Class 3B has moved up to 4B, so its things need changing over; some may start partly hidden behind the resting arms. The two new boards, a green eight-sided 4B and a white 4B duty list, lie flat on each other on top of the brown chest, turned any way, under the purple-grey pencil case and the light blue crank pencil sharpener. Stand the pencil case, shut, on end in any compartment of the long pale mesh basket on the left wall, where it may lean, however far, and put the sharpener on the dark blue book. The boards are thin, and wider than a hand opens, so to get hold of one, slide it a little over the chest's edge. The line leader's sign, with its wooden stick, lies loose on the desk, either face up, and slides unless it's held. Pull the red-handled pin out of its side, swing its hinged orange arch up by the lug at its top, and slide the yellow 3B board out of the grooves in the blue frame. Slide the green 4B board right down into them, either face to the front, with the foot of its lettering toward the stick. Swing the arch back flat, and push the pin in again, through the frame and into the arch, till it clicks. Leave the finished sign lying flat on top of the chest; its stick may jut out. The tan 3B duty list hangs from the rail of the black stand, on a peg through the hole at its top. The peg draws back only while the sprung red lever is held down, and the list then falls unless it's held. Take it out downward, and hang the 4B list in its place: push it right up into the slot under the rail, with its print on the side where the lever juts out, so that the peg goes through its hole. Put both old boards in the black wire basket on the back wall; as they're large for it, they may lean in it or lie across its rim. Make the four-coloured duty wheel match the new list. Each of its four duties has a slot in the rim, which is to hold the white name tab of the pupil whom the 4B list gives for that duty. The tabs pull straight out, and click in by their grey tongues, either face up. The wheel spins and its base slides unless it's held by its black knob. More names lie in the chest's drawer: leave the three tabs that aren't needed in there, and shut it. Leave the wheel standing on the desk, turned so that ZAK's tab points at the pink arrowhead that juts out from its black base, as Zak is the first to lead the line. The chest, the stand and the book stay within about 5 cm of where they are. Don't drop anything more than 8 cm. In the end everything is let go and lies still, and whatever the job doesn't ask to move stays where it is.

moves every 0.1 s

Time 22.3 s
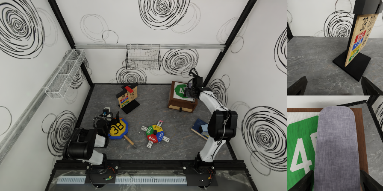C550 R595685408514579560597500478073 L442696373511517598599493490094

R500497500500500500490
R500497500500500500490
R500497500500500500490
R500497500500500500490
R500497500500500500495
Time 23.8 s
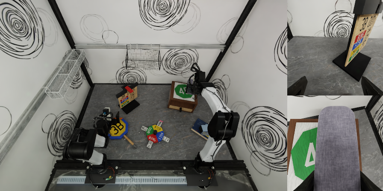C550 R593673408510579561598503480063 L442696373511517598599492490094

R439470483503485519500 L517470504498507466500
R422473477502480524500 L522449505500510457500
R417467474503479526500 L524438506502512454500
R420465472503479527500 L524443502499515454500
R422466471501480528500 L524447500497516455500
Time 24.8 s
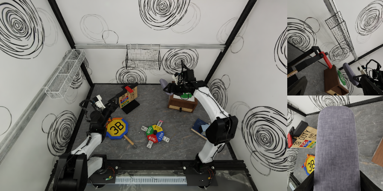C550 R540658393440567544579556523063 L456653374540484590539414468094

R426456466495477529500 L522438497500521457500
R428459467493477529500 L521440500502519461500
R430464468491476528500 L519443502504518464500
R430463470492476527500 L513459501504512475500
R430459471494476527500 L506472499503507485500
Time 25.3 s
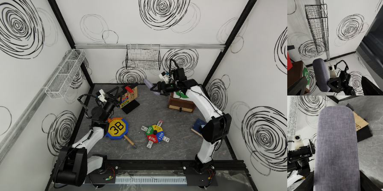C550 R514648383414548518551579532063 L464637376547467582494406465094

R431456469495477526500 L500481497503503492500
R431454467496477525500 L499484498503501496500
R434458465497477523500 L499485498504500497500
R436462464497477521500 L499486499504500498500
R457471473498483516500 L499486499504500498500
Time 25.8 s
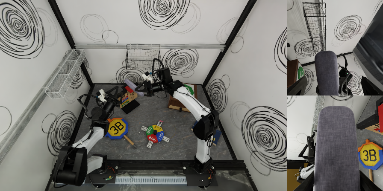C550 R488638372404526492522591535063 L464636375547465581489407465094

R477477484500489511500 L499487499504500499500
R493481492502494508500 L499488499503500499500
R499483497503497506500 L499489500503499499500
R499485497503497505500 L500489500503500499500
R499487497503498504500 L500489500503499499500
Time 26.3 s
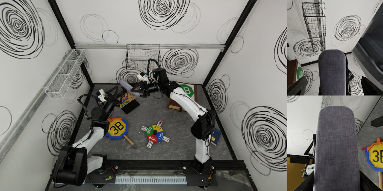C550 R484636369403521486515593534063 L464635375547464581489407465094

R499488498503498504500 L500489500503499499500
R499490498503498504500 L499489500503499499500
R499490498503498504500 L500489499503500500500
R499490498503498504500 L500489499503500500500
R499490498503498504500 L500489499503500500500
R499490497503498504500 L500489499503500500500
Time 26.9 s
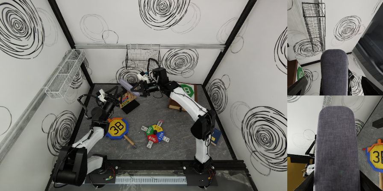C550 R483635369403520486514593535063 L464635375546464581489407465094

R500492498502498503500 L500489499503500500500
R500493497502498502500 L500489499
R500494497502498502500 L500490499
R500494498502498502500 L500494499
R500495498 L500497499
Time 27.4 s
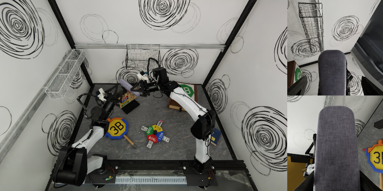C550 R483634369403520485513592536063 L464633375546462580489408463094

R500495498
R500495498
R500496498
R500496498
R500496498
R500496498
R500496498
R500497498
R500497498
R500497498
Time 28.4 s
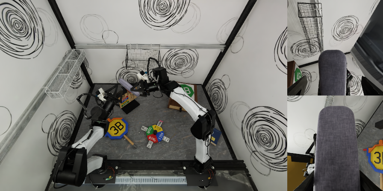C550 R483634369403519485513592536063 L464633375546462580489408463094

R500497499
R500497499
R500497499
R500497499
R500498499
R500498500 L502497509
L505495516500501499500
L505497516
